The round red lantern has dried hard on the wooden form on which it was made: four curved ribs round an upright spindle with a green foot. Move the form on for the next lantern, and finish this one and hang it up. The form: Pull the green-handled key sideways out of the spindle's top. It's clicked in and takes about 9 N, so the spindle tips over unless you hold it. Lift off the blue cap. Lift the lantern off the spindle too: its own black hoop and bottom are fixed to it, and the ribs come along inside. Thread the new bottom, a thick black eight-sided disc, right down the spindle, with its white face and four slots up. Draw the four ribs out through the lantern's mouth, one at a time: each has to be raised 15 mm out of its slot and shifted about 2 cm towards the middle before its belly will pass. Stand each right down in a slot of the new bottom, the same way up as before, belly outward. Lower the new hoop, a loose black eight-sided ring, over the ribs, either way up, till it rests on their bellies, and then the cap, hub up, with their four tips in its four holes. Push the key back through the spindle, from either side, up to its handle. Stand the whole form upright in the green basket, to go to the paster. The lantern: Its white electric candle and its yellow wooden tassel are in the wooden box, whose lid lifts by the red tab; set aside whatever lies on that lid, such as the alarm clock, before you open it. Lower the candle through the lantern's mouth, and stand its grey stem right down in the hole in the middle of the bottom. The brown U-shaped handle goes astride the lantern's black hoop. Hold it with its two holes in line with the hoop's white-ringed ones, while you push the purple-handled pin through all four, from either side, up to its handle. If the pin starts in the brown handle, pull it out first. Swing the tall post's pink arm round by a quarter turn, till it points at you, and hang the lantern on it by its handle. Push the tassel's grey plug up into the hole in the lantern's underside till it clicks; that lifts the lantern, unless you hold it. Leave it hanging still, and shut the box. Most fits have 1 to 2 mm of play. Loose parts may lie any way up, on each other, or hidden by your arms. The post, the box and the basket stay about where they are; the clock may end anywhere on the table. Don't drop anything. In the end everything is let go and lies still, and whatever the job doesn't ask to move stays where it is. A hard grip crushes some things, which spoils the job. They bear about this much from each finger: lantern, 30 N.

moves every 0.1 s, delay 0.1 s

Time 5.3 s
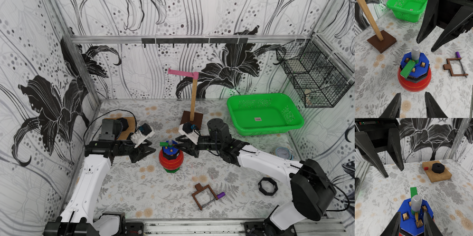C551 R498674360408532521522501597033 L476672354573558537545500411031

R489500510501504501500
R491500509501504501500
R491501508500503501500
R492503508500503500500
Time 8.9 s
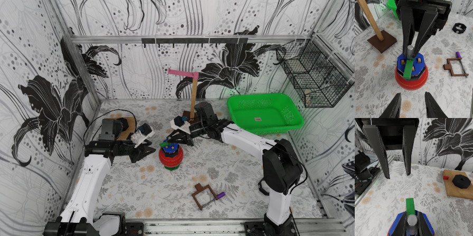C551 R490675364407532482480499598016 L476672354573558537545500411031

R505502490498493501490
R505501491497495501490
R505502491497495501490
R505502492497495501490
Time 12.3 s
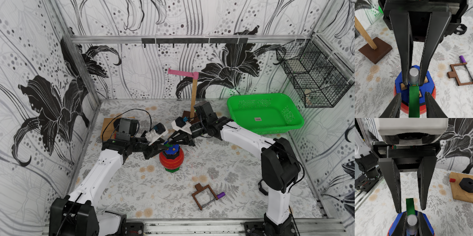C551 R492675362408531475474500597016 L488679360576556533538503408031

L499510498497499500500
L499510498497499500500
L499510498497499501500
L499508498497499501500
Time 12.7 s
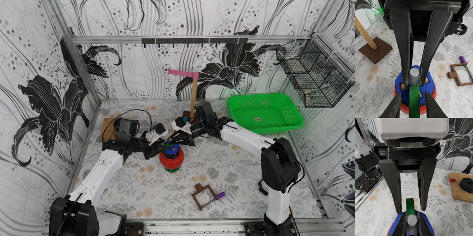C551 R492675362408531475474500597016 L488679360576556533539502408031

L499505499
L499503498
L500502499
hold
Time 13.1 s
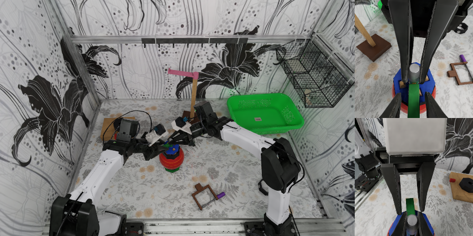C551 R492675362408531475474500597016 L488681360575557533539501408031

hold
hold
L500499499500500500469
L500499499500500500469
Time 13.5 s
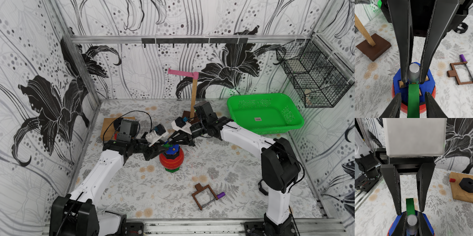C551 R492675362408531475474500597016 L488681360575557533539501408022

L500499499500500500488
L499499500500500500488
L499499500500500500488
L496499499
L493499497
L491500495
L489500494
L488500492
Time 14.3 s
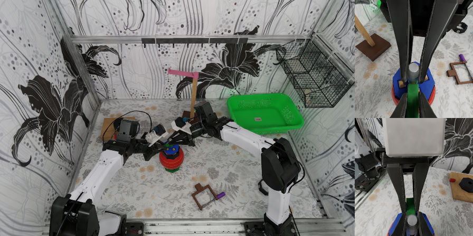C551 R492675362408531476474499597016 L488681359575557532539501408013

L487499492
L486500492
L486499491
L486499491
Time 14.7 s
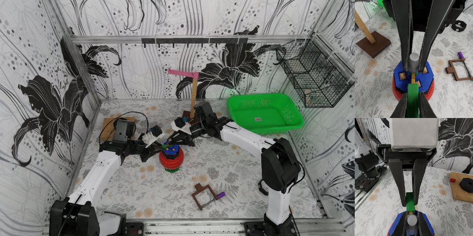C551 R491675362408531476474499597016 L484681358575558532539500408013

L487499491
L489499492
L493498493
L494497494501502498490
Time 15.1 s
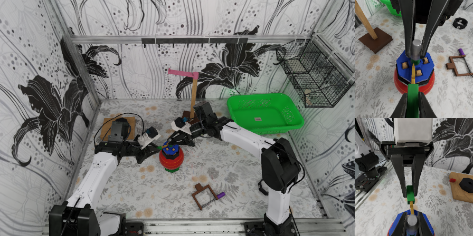C551 R491675362408531476474499597016 L480682357574559533541500409013

L495496494501502498490
L494495494501502498490
L496494494502503497490
L499493494502503497490
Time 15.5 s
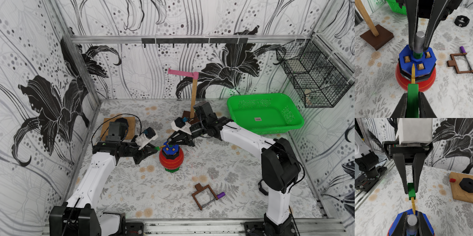C551 R491675362408531476474499597016 L477683356573560533542500409013

L502493495502503497490
L503493495502503497490
L503493495502503497490
L503493495502503497490
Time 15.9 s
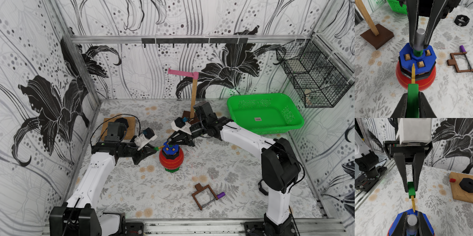C551 R491675362408531476474499597016 L477683356573560533541500409013

L502493496502502497490
L501496498
hold
hold
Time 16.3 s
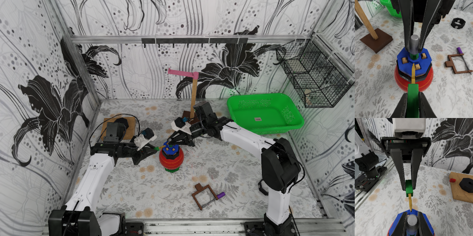C551 R491675362408531476474499597016 L478680355575557533540501408013

hold
hold
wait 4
R500500500499500500517 L489498498
R500500500500500500517 L478495495502499501490
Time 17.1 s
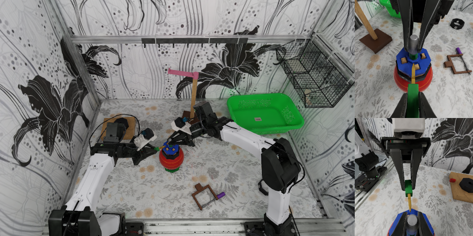C551 R492675362408531475474500597017 L477681355575557533540501408013

R500501500500500500515 L476504506502498501490
R499500502 L481512516503498501490
R499500503502500501500 L487519526503497501490
R499499503 L491516522503498501490
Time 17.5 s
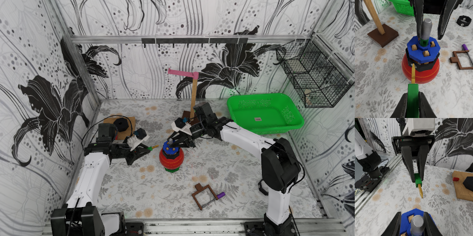C551 R492676361409532474473503596032 L470683357573557537544501410013

R503497504 L493521522502498501490
R506496504 L493525524502498502490
R510495505 L492534527501498502490
R509494504 L493527521501498502490
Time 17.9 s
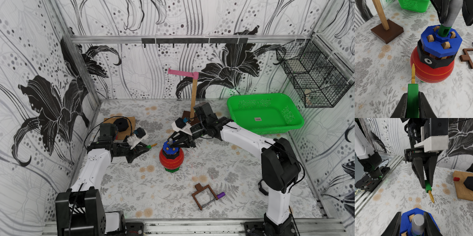C551 R493676361409531473473504596032 L467693364572558537546500411013

R513491505 L493527520502497503490
R515488505504500501500 L493530520503497503490
R519484506504500501500 L491540522501496504490
R515482506505500502500 L492532518500496503490
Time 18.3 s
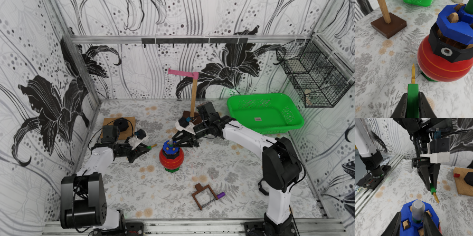C551 R497677362409532473473506596032 L466700367572558538546501411013

R513478505506499503500 L491531517501496504490
R512477504507499503500 L491531516502496504490
R512476505507499503500 L491538515501496504490
R510478505507500503500 L492532511500496503490
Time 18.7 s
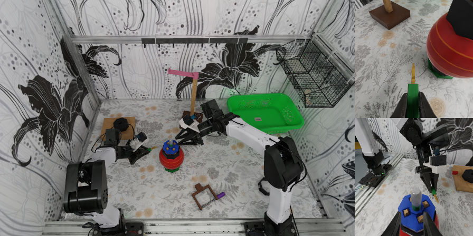C551 R501675364409533473474507596032 L465713371571559538548500412013

R506481502506500503500 L493525510501497503490
R503483500506500503500 L494520510502497503490
R501483500506499503500 L495522508501497503490
R501483500506499503500 L496522506500497503490
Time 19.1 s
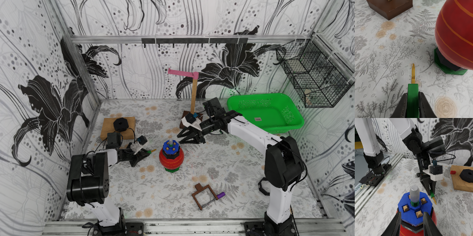C551 R502675364409532473474506596032 L464719372570560539549501413013

R501484500506500503500 L496515505500497502490
R501485501506500503500 L497512505500498502490
R501488501505500502500 L497512504
R500493502503500502500 L497515502498498502490
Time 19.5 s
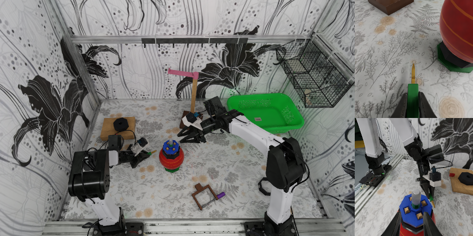C551 R503671364409532474473502596032 L464722373569559541549502413013

R500499503 L498516501497498502490
R500502502 L498516501497498502490
R500503501 L498515501498498502490
R499503501 L498513501498498502490
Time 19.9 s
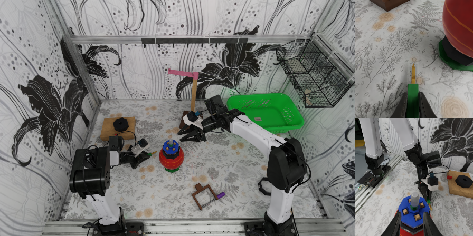C551 R503670365408531475473500596032 L464725372569560540549501413013

R500503500 L498510501498498502490
R500503500 L498507502498498502490
R500503500 L498507502498498502490
R500504500 L498507501498498502490
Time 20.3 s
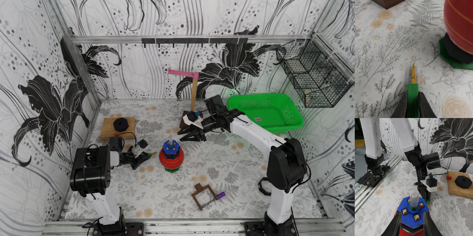C551 R503670365408531475473499596032 L464726372569560540549501413013

R500503500 L498507501498498502490
R500503500 L498506501
R500503500 L499504501
R500503500 L499502500
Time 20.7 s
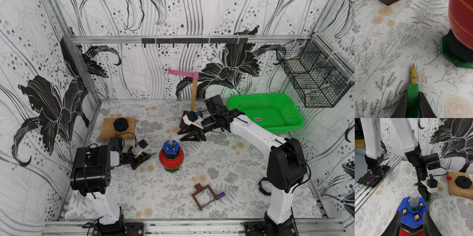C551 R503670365408531475473499596032 L463727372568561540551501414013

R500503500
R500503500
R500503500
R500503500
R510504499499505497500 L501500500500501500518
R519504497499510496500 L501499500500500500518
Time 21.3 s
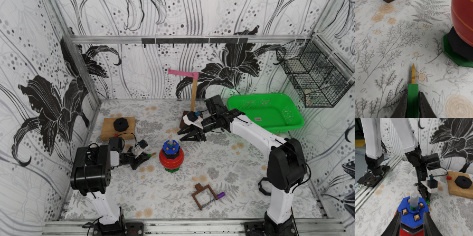C551 R503670364408531475473500596032 L463728372567562540551500414014

R532502493499515495500 L501500499500501500515
R539491492503518495500 L500500498
R538485493505518495500 L500501498499501500500
R538488494505518494500 L499495494498501499500
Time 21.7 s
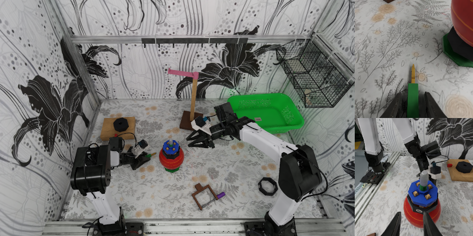C551 R513674360408535484485507599032 L463728372567562540551500414030

R538496493503519493500 L497490491497501499500
R539502493501519492500 L496485489497502499500
R541501492501519492500 L493475490497501499500
R541499491501519493500 L491465493499500499500
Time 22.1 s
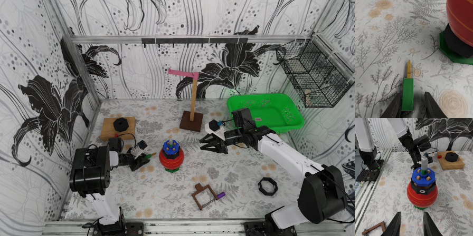C551 R526672356408539500502507600032 L462727370567564538551497414030

R541501490500518493500 L491460494
R542503488499518492500 L502457491500498498540
R543503488499518492500 L513457487499497497540
R541505488498517492500 L518458486499496497535
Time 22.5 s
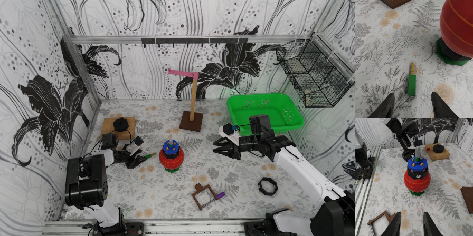C551 R539671353411543516520505598032 L459716369566564540553499415059

R541505487498517491500 L522461484498495497515
R541506486498517491500 L523466482496494498508
R542507486498517491500 L523470481495493498500
R542507485498516491500 L522469482495492499500
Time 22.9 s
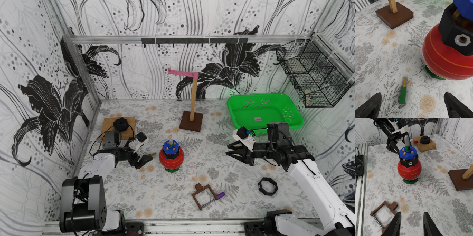C551 R552671349418547531538505593032 L467702366566561544555500416084

R541507484498516491500 L521470482495492499500
R540508483498515491500 L520470483496491500500
R533508485498512492500 L519467486498492500500
R525508488498509493500 L517465490499492500500
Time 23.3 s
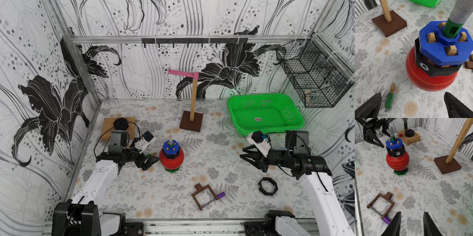C551 R567670345428552546556503583032 L476693359565562545558498419084

R518507491498506494500 L514466494501493499500
R514505493499504494500 L511471496501493499500
R510503494500503495500 L506478497501494500500
R506501495501502495500 L505480498502495500500
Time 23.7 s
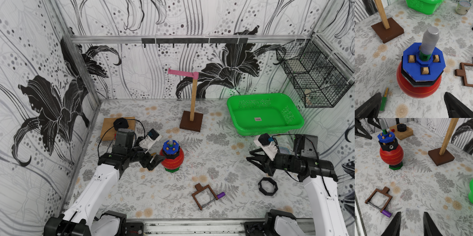C551 R571672344432554549560504580032 L481686357564561547561497420084

R504500496501501496500 L504480499503497500500
R504500497501501496500 L505479499504498499500
R504500498501501496500 L504479500505499499500
R503500499501501496500 L505479500505499499500
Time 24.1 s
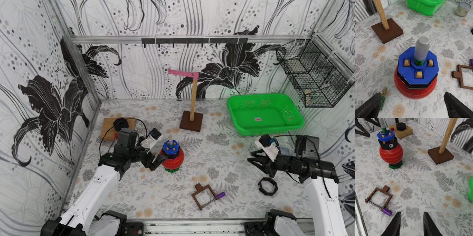C551 R571672343432555549561504579032 L483684356563562547562497421084

R503499499501500496500 L505479499505500499500
R502499500501500497500 L505478499505500499500
R501498500 L504479500505499499500
R500497501 L502482500505499499500
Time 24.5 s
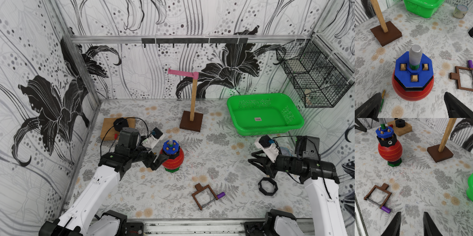C551 R572673342434557549561502579032 L484681355564561547561498421084

R500498501 L501485501505499499500
R500498501 L500486501504499500500
L500486501504499500500
L500486501504499500500
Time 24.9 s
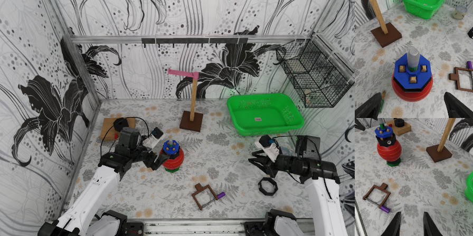C551 R572672343435557550561501579032 L485680355563561548561498421084

L500488502504499499500
L500492501
L500497501
hold
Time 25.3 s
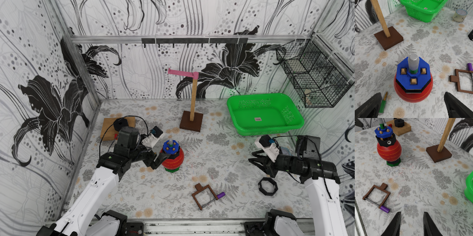C551 R572672343435557550561501579032 L485678355563559550562500421084

hold
L507503507501499500500
L513507514502498499500
L517512517
L515515518
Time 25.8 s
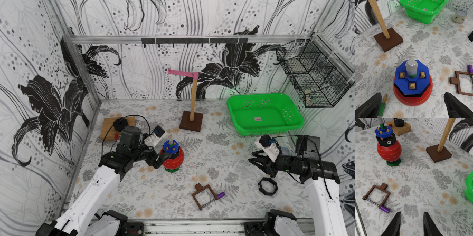C551 R572672343435557550561501579032 L488678357564558551562501421084

L512517515
L509518511
L507518509
L505517507
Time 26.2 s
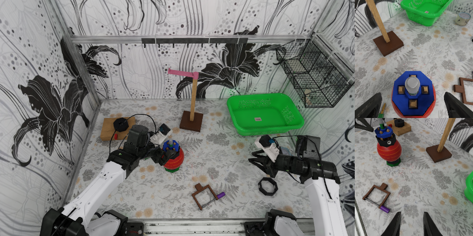C551 R572672343435557550561501579032 L492680361563557552563502422084

L504517506498499501500
L504518504
L504519504497500502500
L504517503
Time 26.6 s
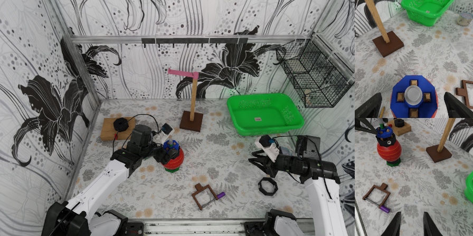C551 R572672343435557550561501579032 L494682362563557552563502422084

L502515502
L500512501
L499510500
L499510500
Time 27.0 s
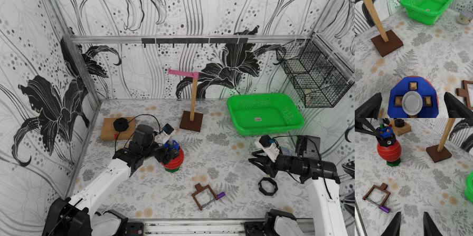C551 R572672343435557550561501579032 L495683363563558552563502422084

L499511499
L499509499
L499505499
hold
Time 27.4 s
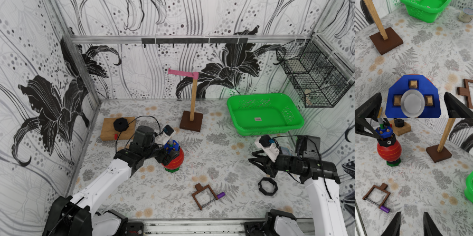C551 R572672343435557550561501579032 L494686363562559551563501422084

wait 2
L500500500500500500495
L500500500500500500495
L500500500500500500490
L500500500500500500490
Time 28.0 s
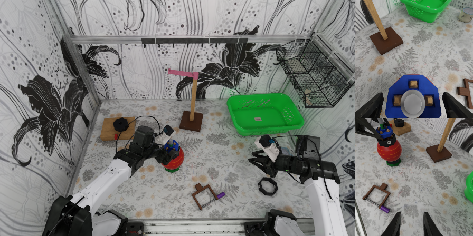C551 R572672343435557550561501579032 L494686363562559551563501422078

L500500500500500500490
L500500500500500500490
L500500500500500500490
L500500500500500500490
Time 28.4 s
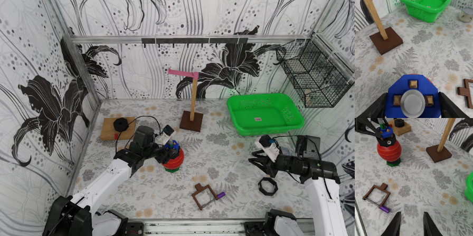C551 R572672343435557550561501579032 L494686363562559551563501422066

L500500500500500500495
L500500500500500500495
L499496499499500500495
L499492498499500500505
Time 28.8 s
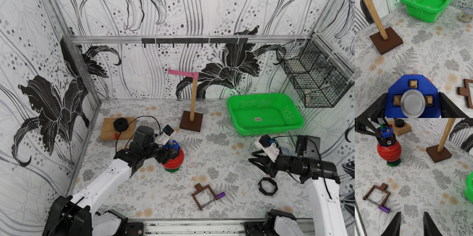C551 R572672343435557550561501579032 L494686363562559551563501422066

L498487498
L498481498498500500500
L498474498
L499468498
L499466497
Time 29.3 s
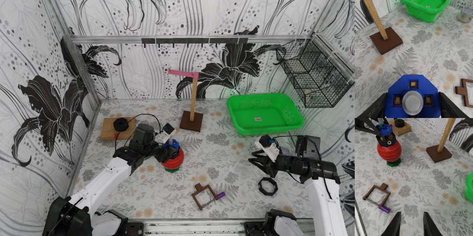C551 R572672343435557550561501579032 L495682363562560550563500422066

L498466497500500500500
L498466496
L498465496
L497462498
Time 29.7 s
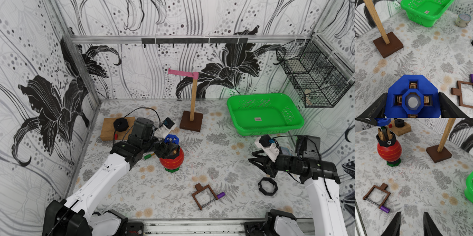C551 R572672343435557550561501579032 L495673363562560550563500422066

L496460499501499499500
L484469509502495499500
L473481517501492499500
L466491522501490500500
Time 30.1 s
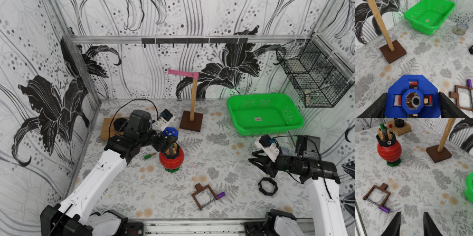C551 R572672343435557550561501579032 L493663365561558554566502425066

L476499528501494500500
L488503532
L495507537504503499500
L502509538506506499500
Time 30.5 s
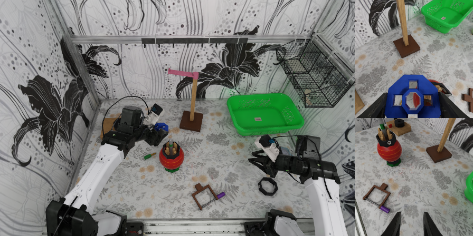C551 R572672343435557550561501579032 L483668374554561558573500432066

L507509537507508499500
L512510536507510499500
L510502526507508498500
L509503525507508498500
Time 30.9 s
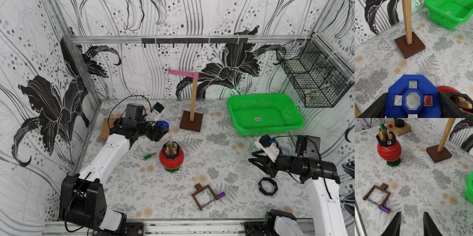C551 R572672343435557550561501579032 L484678384555563555571500429066

L509504525508509498500
L510514530506510498500
L508511524505508498500
L508511522505508498500
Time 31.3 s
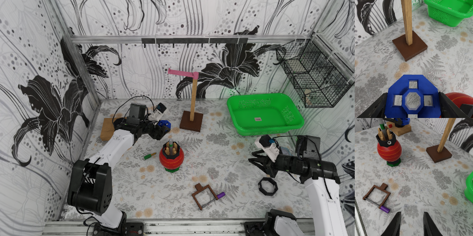C551 R572672343435557550561501579032 L486688392558563551566500425066

L508510522507509498500
L509518525506510498500
L506514521505508498500
L506515519505508498500
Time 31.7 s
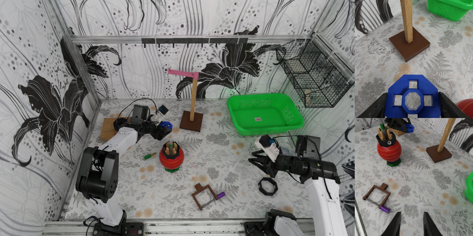C551 R572672343435557550561501579032 L487696396561563549562500422066

L506514519506508497500
L507522521506509497500
L505518517505508497500
L504519516505508497500
